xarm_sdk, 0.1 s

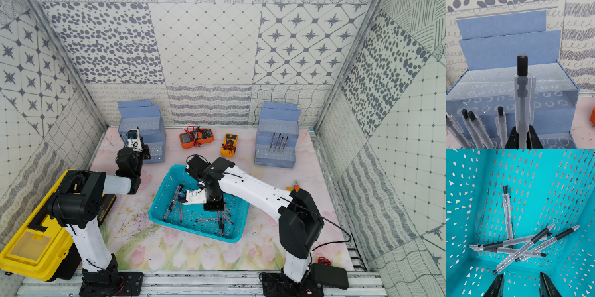R 234 -31 135, 9 8 -99, 99 5 9, 33. L 525 293 156, 99 11 -8, 10 -99 -9, 8. Camera -115 -67 888, 63 0 -78, 0 -100 1
right.set_servo_cartesian([234.3, -31.3, 134.5, 174.8, -4.2, 93.5])
right.set_gripper_position(299)
left.set_servo_cartesian([524.8, 293.1, 155.7, -131.4, -83.0, -42.5])
left.set_gripper_position(78)

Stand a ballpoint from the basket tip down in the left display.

right.set_servo_cartesian([223.3, -34.9, 123.4, 180.0, -1.1, 96.1])
right.set_gripper_position(306)
left.set_servo_cartesian([527.9, 298.6, 172.5, -97.4, -86.8, -74.0])
left.set_gripper_position(0)
